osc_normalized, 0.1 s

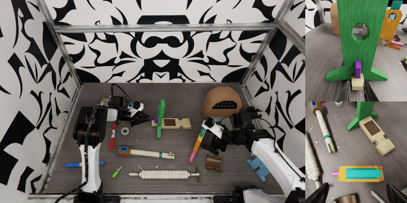R 250 -190 147, 34 61 -71, 87 -50 -1, 89. L 411 91 76, 1 -98 -22, -100 -2 3, 20. Camera -126 59 882, 63 0 -78, 0 -100 0

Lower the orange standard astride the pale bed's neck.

[0.009, 0.012, -0.011, 0.000, -0.005, 0.000, -0.99, 0.000, 0.000, 0.000, 0.000, 0.000, 0.000, 0.54]
